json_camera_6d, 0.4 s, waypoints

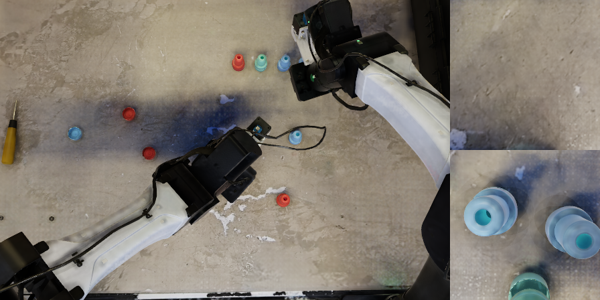R 163 -135 754, -9 -4 100, 95 -31 7, 16. L 22 24 745, 32 -16 93, 73 67 -13, 43. Camera 752, 1 -21 -98
{"right": {"position": [0.163, -0.135, 0.754], "rotation": [-0.307, -0.949, -0.067, 0.948, -0.311, 0.068], "gripper": 0.016}, "left": {"position": [0.022, 0.024, 0.745], "rotation": [0.607, -0.721, -0.335, 0.727, 0.674, -0.132], "gripper": 0.043}}

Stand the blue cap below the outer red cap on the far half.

{"right": {"position": [0.161, -0.141, 0.767], "rotation": [-0.302, -0.947, -0.107, 0.948, -0.310, 0.071], "gripper": 0.002}, "left": {"position": [0.022, 0.024, 0.745], "rotation": [0.607, -0.720, -0.336, 0.727, 0.674, -0.132], "gripper": 0.044}}
